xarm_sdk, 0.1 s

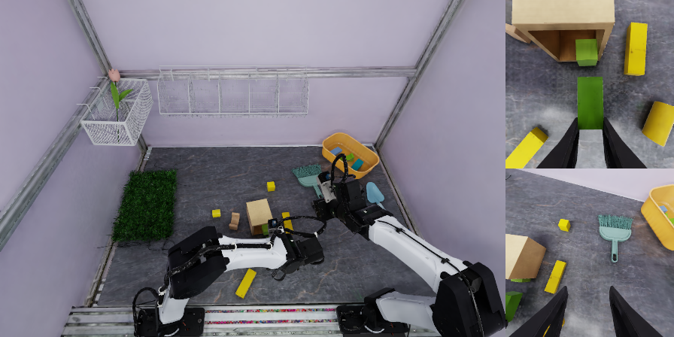R 335 -182 138, 66 24 -72, 34 -94 0, 55. L 194 -22 46, 47 8 -88, 18 -98 1, 29. Camera -126 59 878, 64 -1 -77, -1 -100 0
right.set_servo_cartesian([334.5, -181.7, 138.4, 179.8, -44.3, 19.9])
right.set_gripper_position(509)
left.set_servo_cartesian([193.6, -22.2, 46.4, 179.3, -28.6, 11.0])
left.set_gripper_position(265)

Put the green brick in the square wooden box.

right.set_gripper_position(513)
left.set_servo_cartesian([196.6, -14.6, 47.2, 181.5, -29.7, 10.4])
left.set_gripper_position(164)
